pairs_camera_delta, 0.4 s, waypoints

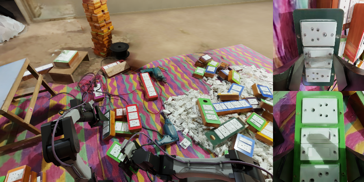R -50 345 677, -75 5 67, 49 -64 59, 81. L -210 196 854, 60 12 79, 70 -57 -44, 57. Camera 816, -2 -70 -72

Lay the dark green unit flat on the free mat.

R: position x=+0 y=+0 z=+0 grip=-16 | L: position x=-28 y=-7 z=-34 rotation rx=-3.3 ry=-4.4 rz=-0.1 grip=-41
